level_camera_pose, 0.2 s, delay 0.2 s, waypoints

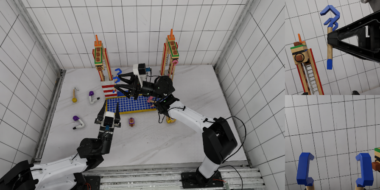R -98 542 425, -96 -26 9, 6 12 99, 53. L -127 600 352, 16 -37 92, 97 25 -7, 43. Camera 933, 0 83 55, 100 0 0
R475636356404474509506512599053 L468650338516463592597525493043

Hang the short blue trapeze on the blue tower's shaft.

R475636356404475508505512599012 L468650338516464592597525493043
